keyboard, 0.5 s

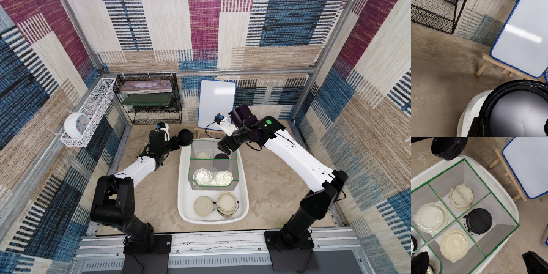R 81 593 478, -37 80 47, 66 -13 74, 91. L -165 714 584, 34 49 81, 87 -48 -8, 3. Camera 891, -2 77 64, 100 2 0

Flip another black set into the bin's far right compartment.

R> a5 r20 w25 k5 e1 j9 L> d39 f1 s12 i5 q1 l5 x3
